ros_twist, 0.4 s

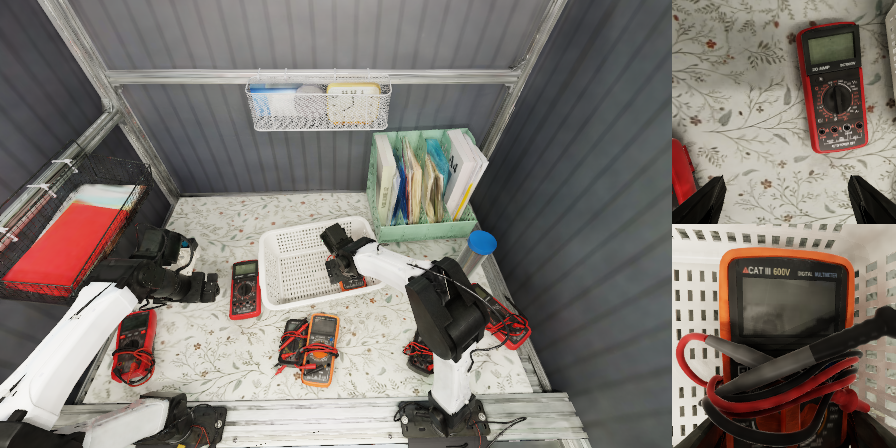R 379 -106 43, 41 -5 -91, 19 -97 14, 77. L 266 289 149, 33 0 -94, 0 -100 0, 87. Camera -52 -58 798, 63 -1 -77, -2 -100 0

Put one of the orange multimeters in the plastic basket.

right_twist: {linear: {x: 0.001, y: -0.004, z: 0.000}, angular: {x: 0.00, y: 0.00, z: -0.03}}
right_gripper: {position: 0.087}
left_twist: {linear: {x: 0.000, y: 0.000, z: 0.000}, angular: {x: 0.00, y: 0.00, z: 0.00}}
left_gripper: {position: 0.087}
